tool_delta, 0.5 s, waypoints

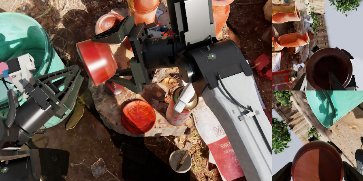R -60 472 246, -93 35 8, 26 80 -54, 85. L -120 498 224, 69 -8 72, 0 -99 -11, 38. Camera 806, 0 94 35, 100 0 0

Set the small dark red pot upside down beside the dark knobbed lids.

R527508507494513499489 L538482470524514512518
